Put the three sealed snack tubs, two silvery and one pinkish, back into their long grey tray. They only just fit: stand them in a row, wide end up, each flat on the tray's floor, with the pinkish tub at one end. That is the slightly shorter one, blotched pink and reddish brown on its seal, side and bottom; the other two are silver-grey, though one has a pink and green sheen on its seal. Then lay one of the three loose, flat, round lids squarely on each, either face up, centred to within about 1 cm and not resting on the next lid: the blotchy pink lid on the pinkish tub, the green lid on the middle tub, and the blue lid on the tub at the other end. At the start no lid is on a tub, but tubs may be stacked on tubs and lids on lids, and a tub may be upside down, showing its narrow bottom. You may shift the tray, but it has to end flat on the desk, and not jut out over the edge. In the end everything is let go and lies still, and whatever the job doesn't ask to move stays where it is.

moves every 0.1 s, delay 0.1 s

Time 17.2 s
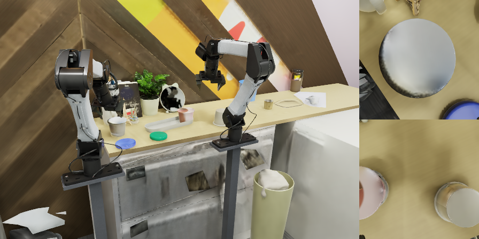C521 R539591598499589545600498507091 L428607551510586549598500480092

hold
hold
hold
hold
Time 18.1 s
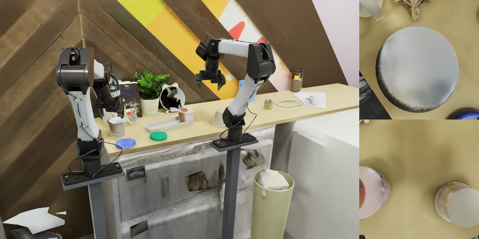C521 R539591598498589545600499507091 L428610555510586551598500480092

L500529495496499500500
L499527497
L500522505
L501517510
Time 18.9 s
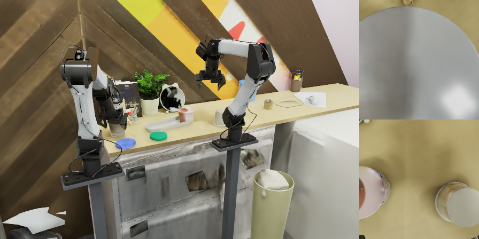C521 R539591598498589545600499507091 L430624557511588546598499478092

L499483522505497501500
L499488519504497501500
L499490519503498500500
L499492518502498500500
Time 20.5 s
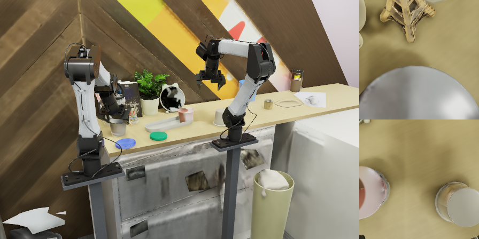C521 R539591598498589545600499507091 L431622566511586549598499479092

hold
hold
hold
hold
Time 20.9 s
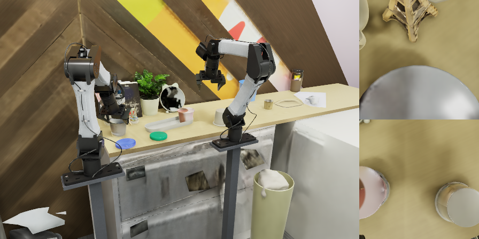C521 R539591598498589545600499507091 L431622566510587549598500480092

hold
L500500500501500499477
L500500501501500500477
L500500500500500500483
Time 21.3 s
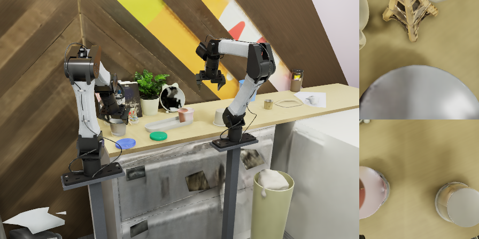C521 R539591598498589545600499507091 L431622566510587549598500480088

L500500500500500500483
L500500500500500500483
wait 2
L500489500501500500490
L500479500
L504459502
L509439506504501499490
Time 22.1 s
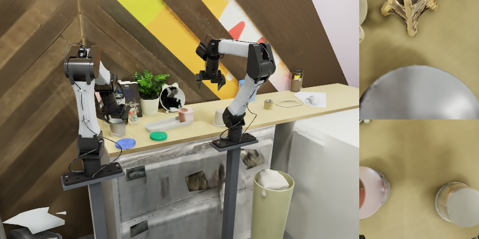C521 R539591598498589545600499507091 L431621564510589545598499480088

L535442520508503499490
L558457528509505499490
L575478525504505499490
L575493523500503500490
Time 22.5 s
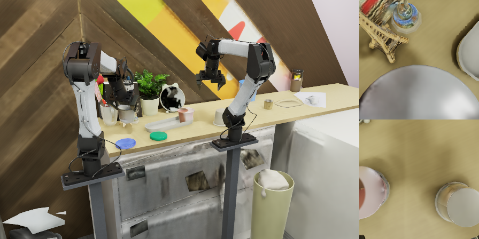C521 R539591598498589545600499507091 L445606570514586549596500473088

L572497524500502500490
L572493526501501500490
L568492525502501500490
L565494525502501499490
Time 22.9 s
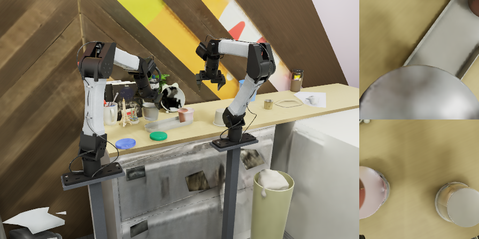C521 R539591598498589545600499507091 L472606577518587545593500464088

L541505518
L521515512
L504512507502497501490
L498505505502497501490
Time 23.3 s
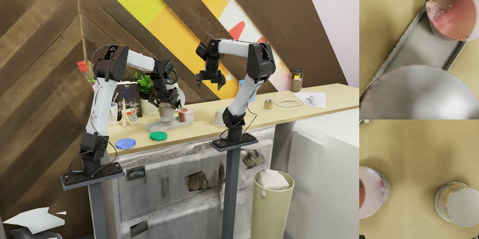C521 R539591598498589545600499507091 L487609582520587545593499462088

L496503501
L497503501
L497503500
L497503500
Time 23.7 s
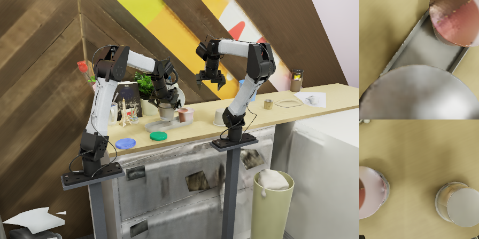C521 R539591598498589545600499507091 L487609583519586547593499463088

L498504499
L498504499
L498503499
hold
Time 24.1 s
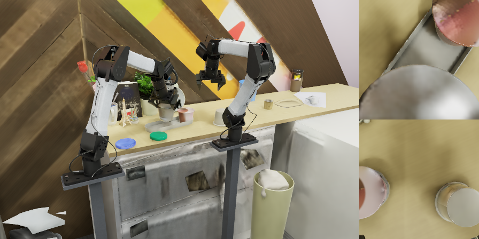C521 R539591598498589545600499507091 L486609583518586547593500464088

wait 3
L499500507
L497500514499499500490
L503500525
L510496534
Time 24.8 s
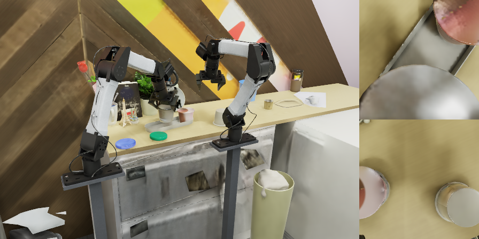C521 R539591598498589545600499507091 L486611583517587545593501464088

L508496531
L505499523502500498490
L501501514
L500500512502500498490
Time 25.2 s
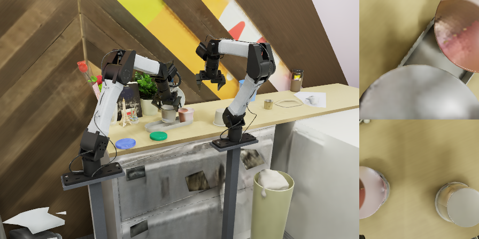C521 R539591598498589545600499507091 L489614590516588545594501465088

L499502509
L497506506501500499490
L494511501
L493514499
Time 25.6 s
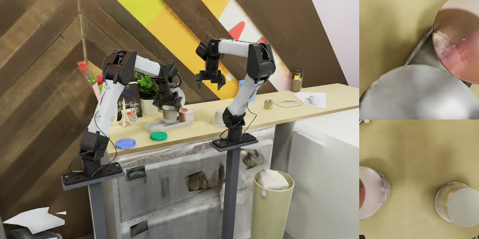C521 R539591598498589545600499507091 L490615592517587547594500465088

L494513501
L494512502
L494509502
L497509503
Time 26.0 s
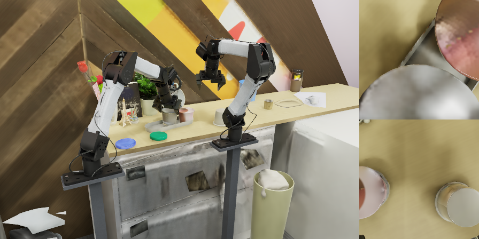C521 R539591598498589545600499507091 L490618591517587547594500465088

L500509504500501500490
L501508505
L500506503
L499505501
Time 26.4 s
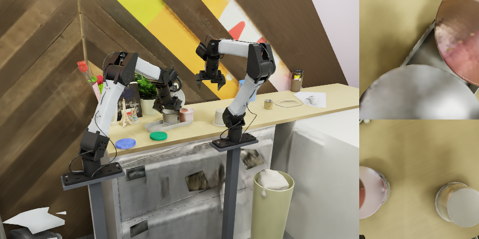C521 R539591598498589545600499507091 L490620592518586547594500465088

L499504501
L499504501
L499503501
L499502501
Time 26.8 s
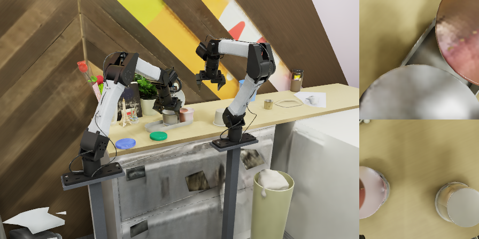C521 R539591598498589545600499507091 L490621592517587547594500465088

hold
hold
hold
hold
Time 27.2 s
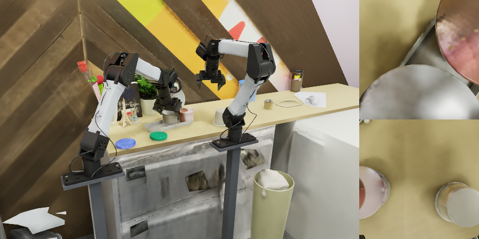C521 R539591598498589545600499507091 L490621592517587547594501465088

hold
hold
hold
hold
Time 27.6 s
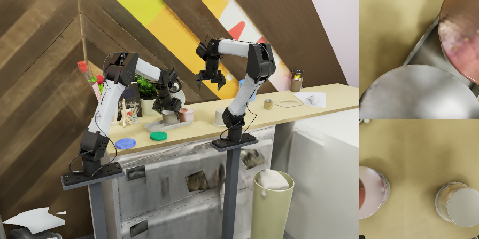C521 R539591598498589545600499507091 L490621592517587547594501465088

hold
R506503505500502500500 L502499499500501500514
R513507509499504500500 L503499499500501500505
R527515518496508500500 L503499499
R537521525493509500500 L503499499
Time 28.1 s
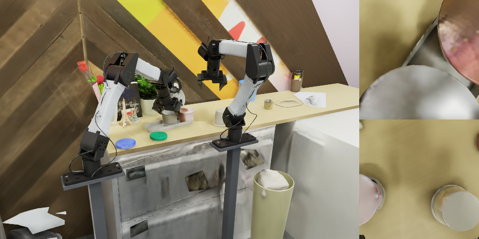C521 R543592601500589546600499502091 L490621592517587547593501464091

R546529533491511500500 L505499497
R550535536489510501500 L507499496500502500500
R553537537488510502500 L505491492
R553536537488510504500 L502482488501501499500
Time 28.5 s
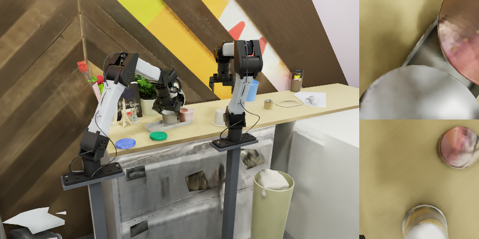C521 R562600613510592539598498481091 L490621592517587547593501464091

R548532538491510505500 L499474483
R543524542495509505500 L496465478
R526522531498505504500 L491443481503500498500
R512522520500502503500 L486427485504499498500
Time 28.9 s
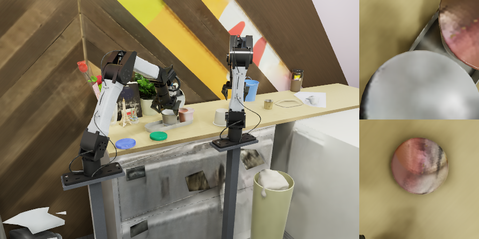C521 R580613624513596525594496466091 L488617589516587546593501464091

R500513511 L470424485503498498500
R497509504 L458424487503498497500
R497509499498499503500 L444440485502498498500
R497508499498499502500 L440457484501498499500
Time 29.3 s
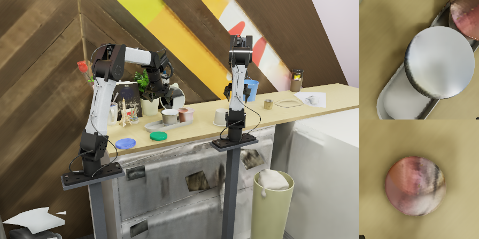C521 R582616628513595527593497464091 L477600582514589543594501467091

R497507499498499502500 L452475483
R497506500498499502500 L463491481
R497503500 L481498484498503500500
R498501500 L492497488498503500500
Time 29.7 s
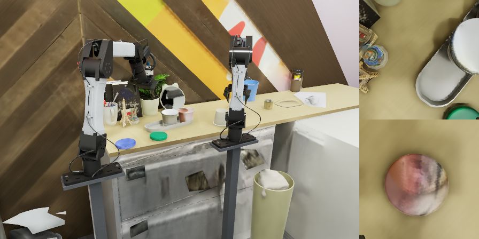C521 R582617628512596526594498465091 L461592580513589544595501470091

L499494490
L499494491
L499493492
L499493493
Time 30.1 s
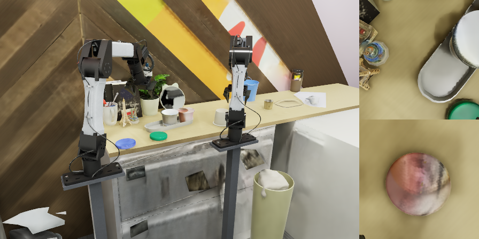C521 R581618628511596525594499465091 L460593579514589543595501468091

L499494494
L499496496
L499499497
L500501498
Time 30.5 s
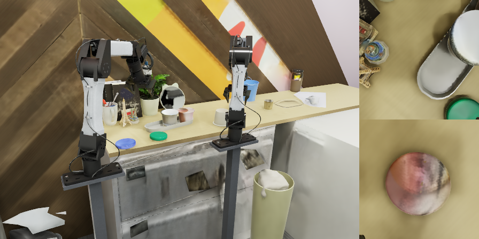C521 R581618627511596525594499465091 L460591578515589543594500467091

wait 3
R497503504500499500500
R493507507500498500500
R495515506
R496521505
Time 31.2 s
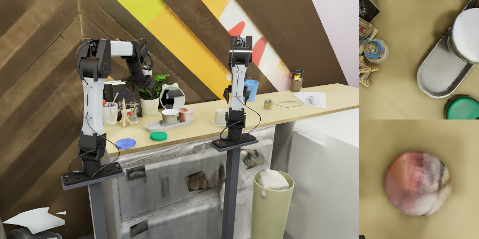C521 R581619628511596525594499466091 L460591577515589543594500467091

R498528499
R498533495
R500532495498501500500
R502530495
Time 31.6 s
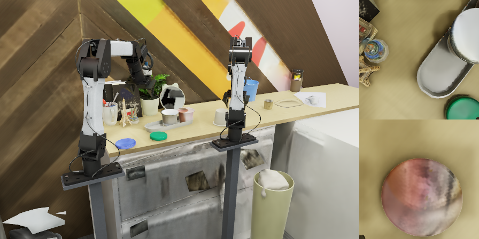C521 R581627630511596527594499466091 L460591577515589543594500467091

R502521495
R502512501
R503504508500501500500
R504501513502500500500
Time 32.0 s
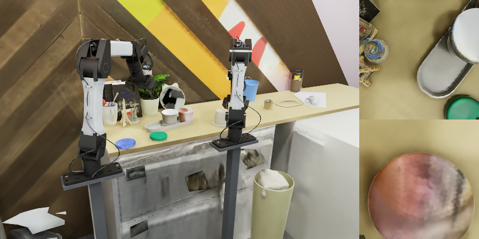C521 R581633629510596524594498466091 L460591577515589543594500467091

R505496517504500499500
R506493518505500499500
R506496516503501499500
R507498514
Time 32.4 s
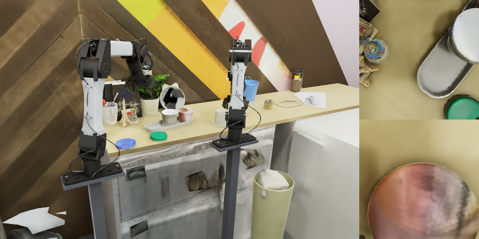C521 R581634631510596525594498466091 L460591577515589543594500467091

R507500513501501500500
R507500512
R506498510
R504497507
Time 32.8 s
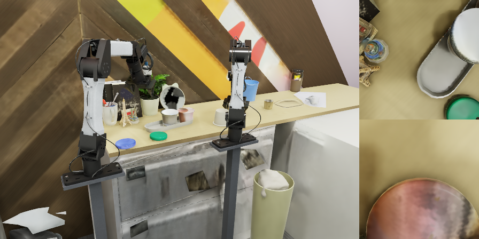C521 R582635634511596524594498466091 L460591577515589543594500467091

R504496507
R504496507
R504496507
R503496507
R503496505
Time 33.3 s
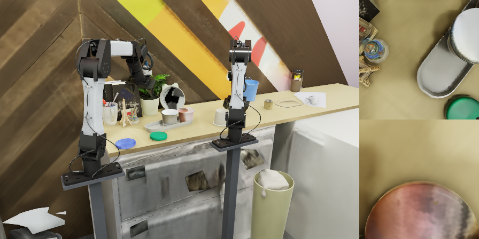C521 R583635634511596524594498466091 L460591577515589543594500467091

R501498503
R501499502
hold
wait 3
R499500500500500500469
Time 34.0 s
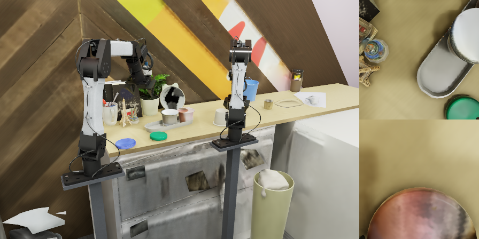C521 R583634635511596525594499466091 L460591577515589543594500467091

R498500501500499500469
R498500500499499500480
R498500500499499500480
R496490500500499500480
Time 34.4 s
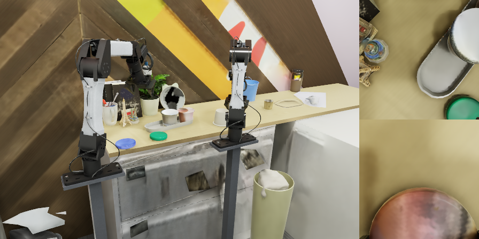C521 R583634636511596526594499466081 L460591577515589543594500467091

R494481499
R494463500
R495446502503499499490
R479435496506499499490
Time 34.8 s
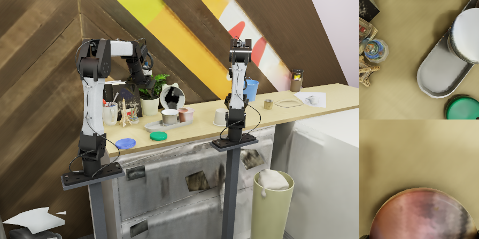C521 R583630634510597520594498466081 L460591577515589543594500467091

R463433489507500498490
R447441479506501499490
R444448476505504499490
R445455472504507499490
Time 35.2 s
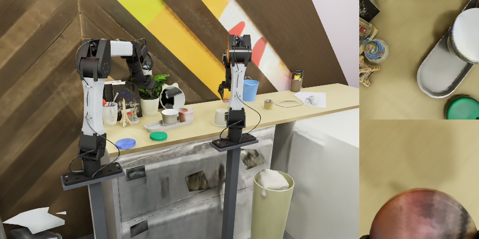C521 R570612629508597522595499470081 L460591577515589543594500467091

R445459472504509498490
R443465471505509498490
R441469470506510498490
R440478467506510499490
